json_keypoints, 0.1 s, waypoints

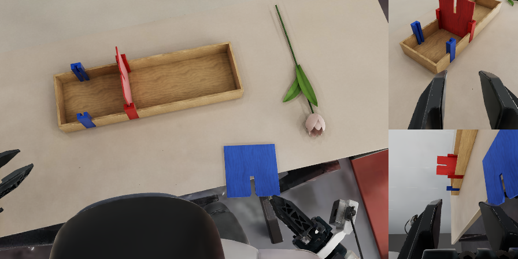R 99 -182 68, 80 59 -8, -1 -11 -99, 38. L 220 238 124, 59 -71 -38, -77 -64 1, 31. Camera 70 -32 682, 28 -4 -96, -14 -99 0
{"right": {"points": [3.0, -253.4, 76.9, 99.7, -179.1, 96.6, 98.9, -185.6, 38.8]}, "left": {"points": [149.5, 323.1, 170.4, 200.2, 221.2, 124.6, 239.6, 253.9, 124.1]}}

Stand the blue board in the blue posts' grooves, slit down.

{"right": {"points": [-15.9, -252.1, 31.6, 83.0, -183.4, 58.8, 82.3, -183.7, 1.3]}, "left": {"points": [149.4, 323.3, 170.7, 200.2, 221.3, 124.8, 240.4, 255.0, 124.3]}}
